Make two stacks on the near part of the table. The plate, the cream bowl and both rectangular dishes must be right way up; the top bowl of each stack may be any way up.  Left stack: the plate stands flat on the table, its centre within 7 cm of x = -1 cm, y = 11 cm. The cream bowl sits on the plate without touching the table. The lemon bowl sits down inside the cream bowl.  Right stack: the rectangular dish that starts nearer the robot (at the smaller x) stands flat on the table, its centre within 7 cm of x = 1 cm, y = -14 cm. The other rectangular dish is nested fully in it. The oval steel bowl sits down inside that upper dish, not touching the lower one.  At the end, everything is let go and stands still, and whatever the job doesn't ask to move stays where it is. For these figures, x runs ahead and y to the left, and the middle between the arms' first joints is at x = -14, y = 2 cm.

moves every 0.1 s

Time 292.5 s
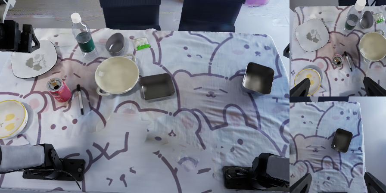C563 R602600336502587549600501494092 L414601346504588546600498494092

R493505502500500500460 L497507501500499499460
R486509503500500500460 L493514501501497498460
R469521507498498502469 L489524503504490494463
R457526511498498503489 L485525504509483490483
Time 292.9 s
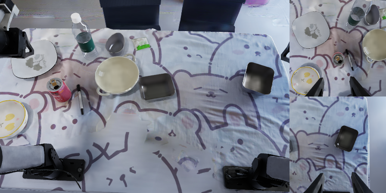C563 R595606337497590544600503499046 L411610345504591542600496500041

R447531514496497506494 L486519506514475486491
R443534517494497509500 L488512510518471483500
R441537519492497511500 L489509514520468481500
R438542522490496513500 L488510515520466479500
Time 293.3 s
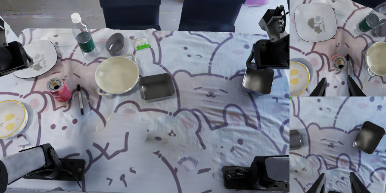C563 R576618340488593535599510507043 L407621344502587550594482528037

R435544521489495514500 L487510516520465479500
R431543520489494515500 L487509516520464479500
R429542520489493516500 L486508516521464479500
R427542519488493517500 L485507515521464479500
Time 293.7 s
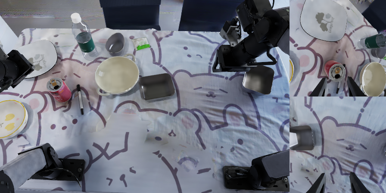C563 R556633346475595520596523514043 L404631346498581558574462555037

R427544517489494516500 L483507515521463480500
R426544517490494515500 L482506515521463480500
R435543515494496512500 L480507515520462481500
R444543514497499510500 L477506514520461482500
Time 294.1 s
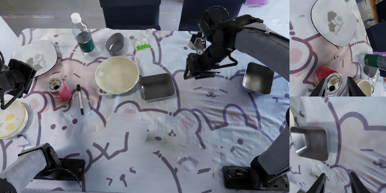C563 R538649350466594507593533517043 L402638347494576565547445569037

R460533512500501508500 L475506513520460483500
R473528508500502506500 L475506512520460483500
R484518504500501504500 L474510513520461483500
R489510502499501503500 L472514514520461483500
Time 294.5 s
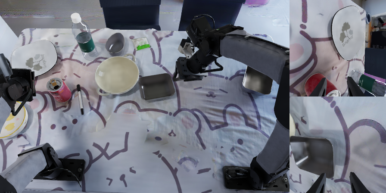C563 R530657353462592508591537517043 L396648349480571567503432573037

R492505499 L471524519517469487500
R493505497498500502500 L471532523514476491500
R493506495497500502500 L475524524512485496500
R493506495497500502500 L478511523512490500500
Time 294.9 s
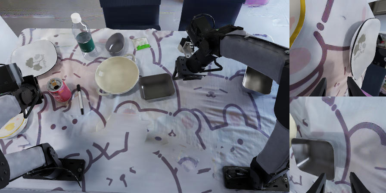C563 R529657354461592510591537517043 L392663352475572565480431570037

R494506494497499501500 L482492520512493503500
R494506494497499501500 L486486516511495504500
R494506494497499501500 L489487509508496504500
R494506494497499501500 L491491505505497503500
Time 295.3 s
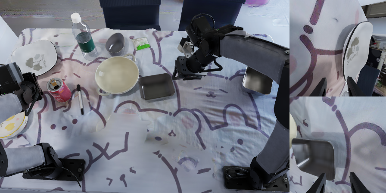C563 R529657354461591510591537517043 L390662356473567569479426564037

R494506494497499501500 L492494503503497502500
R494506494497499501500 L493496502503497502500
R495506494497500501500 L493496501503497502500
R497505496497500501500 L493496501502497502500
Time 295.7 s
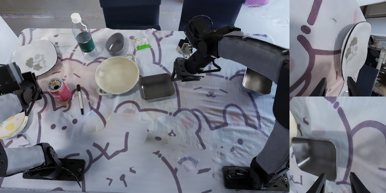C563 R528658353460591508591538517043 L389661356473566570480425563037

R499503498 L493497501502497502500
L493497501502497502500
L493497501502497502500
L493497501502497502500
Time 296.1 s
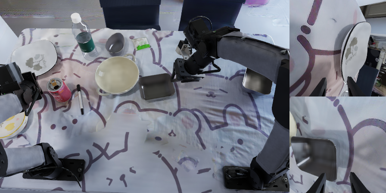C563 R528659353460591507591538517043 L389661356473566570480425563037

L493497501502497502500
L493497501502497502500
L494497500502497501500
L496498500
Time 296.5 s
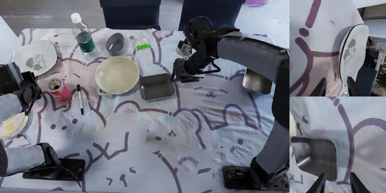C563 R528659353460591507591539517043 L388661357470565570480424562037

L498499499
hold
hold
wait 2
R498504500 L497503507500499500500
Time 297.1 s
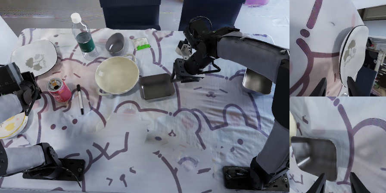C563 R528659353460591507591539517043 L388661356470565570479424561037

R495508500 L495507513500498500500
R491515501 L492513522500497500500
R488520501 L490510529502496501500
R487522500 L487503535505497502500
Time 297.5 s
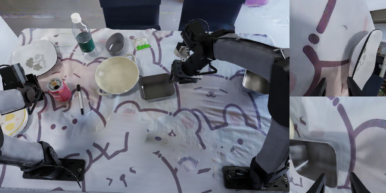C563 R526663353460591506591539516043 L385670358468569565475428565037

R489522500 L487498537507499503500
R491517501 L490495532507500503500
R493513502 L493496526505501502500
R495508501 L496496518503501501500
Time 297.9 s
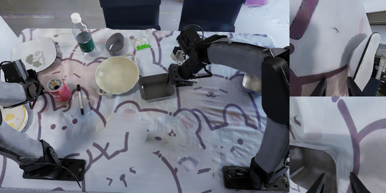C563 R524668353460591506591539516043 L382671365466566567475425561036

R496505500 L499496513
R498504499501500499460 L501496510501502501464
R498504498501500499460 L502497510501502501464
R499504498501499499479 L501496510501502501486
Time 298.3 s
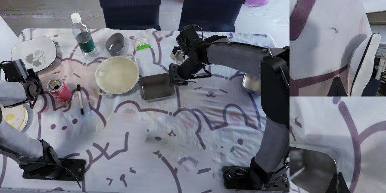C563 R523668354459591507591540515003 L382671366466566567475425561000

R499504498 L501495509
R499504498 L500494509
R499504498 L501494509
R502497497 L501486509
R505490496 L501478510
R515475490 L500458509
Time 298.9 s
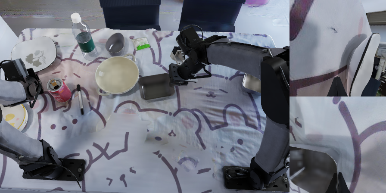C563 R523668354459591507591540515003 L382670366466566567475425561000

R524461484 L501439508
R539459467 L502421505
R551461454 L505417501
R559472442501498500498 L515429483495503498500
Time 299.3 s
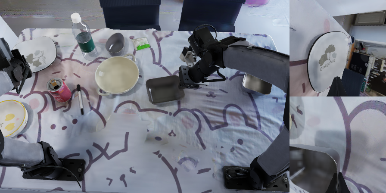C563 R533660344460591508591539515003 L380644371463558573478419554000

R558481439500496500498 L524441468492504497500
R554485439500495500498 L537469448490513497500
R552485439501494501498 L546488440490522497500
R545493443501494501498 L550504440491532498500
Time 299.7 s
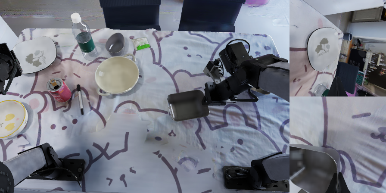C563 R549658329461592508591538515003 L385628361466557575481418554000

R540503447500494502498 L551517443490539498500
R524511462499494502498 L551521449490543498500
R513514474498494502498 L555518454492547498500
R503506487500494502498 L560514457495550497500
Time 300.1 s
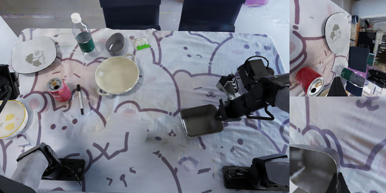C563 R560662316462592506591537517003 L394631343491563577502423563000

R500499494501496503498 L564512457497552497500
R499495498502497503498 L568510458498553496500
R499494499502498503498 L571505459500553495500
R499494499502499503498 L571499461502552495500
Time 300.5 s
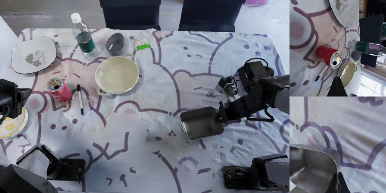C563 R560663315461592505591537518003 L407637331523568570529427562000

R499494499502499503498 L570493463504551494500
R499494499502499503498 L569491465504549494500
R499494499502499503498 L568489465505547493500
R499494499502499503498 L568487467504546492500
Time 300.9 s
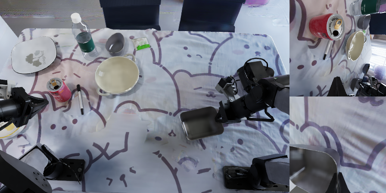C563 R560663315461592505591538518003 L422640322550569552553428545000

R499494499502499502498 L569486468504545492500
R499495499 L568486471503543491500
R499496498 L566487472501540491500
R500497498 L564489473499538490500
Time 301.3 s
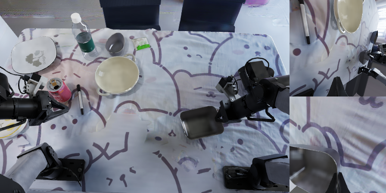C563 R560662315460592506590538519003 L440641314568569524568428514000

R500497498 L563490474498536490500
R500497498 L565493477497531490500
R500497498 L568496478496528491500
R500497498 L564509480495518492500
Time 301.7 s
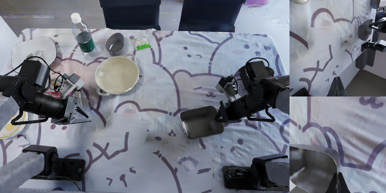C563 R560662315460591506590538520003 L459642306573568495567427486000

R500498498 L558520485494509493500
R500499498 L539533493494501494500
L525538501497497494500
L513531507499495495500
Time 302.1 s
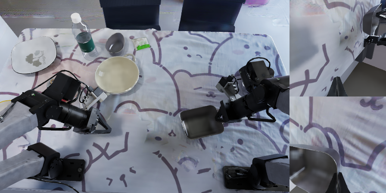C563 R560662315459591507590538520003 L469654301573566486565425486000

L510523505500498495500
L509507504502500495500
L508498501502502495500
L506495498500502496500
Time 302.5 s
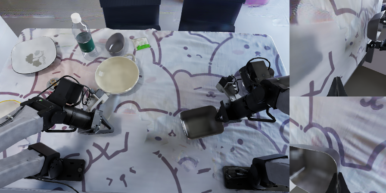C563 R559662315459591507590539520003 L471660304575565491564424487000

L505496494499503497500
L504497492497503498500
L503497491497503498500
L503498491497503499500
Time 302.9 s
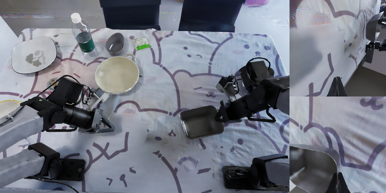C563 R559662315459591507590539520003 L471660305576565492564424486000

L503498491497503499500
L503498491497503498500
L502497491497503498500
L502497491497503498500
